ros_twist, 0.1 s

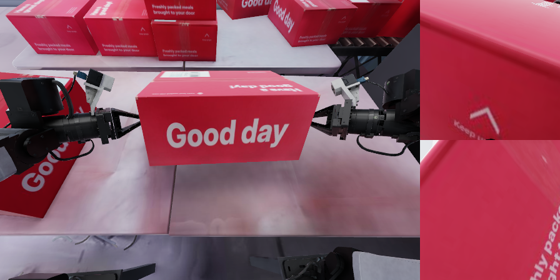R 344 -286 214, 48 74 -47, 14 -60 -79, 0. L 350 139 221, 35 -89 -28, -70 -45 55, 0. Camera 69 -4 555, 54 -6 -84, -6 -100 3

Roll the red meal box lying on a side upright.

right_twist: {linear: {x: -0.036, y: 0.018, z: -0.004}, angular: {x: 0.11, y: 0.12, z: -0.01}}
right_gripper: {position: 0.000}
left_twist: {linear: {x: -0.042, y: -0.014, z: -0.005}, angular: {x: -0.03, y: 0.18, z: -0.09}}
left_gripper: {position: 0.000}
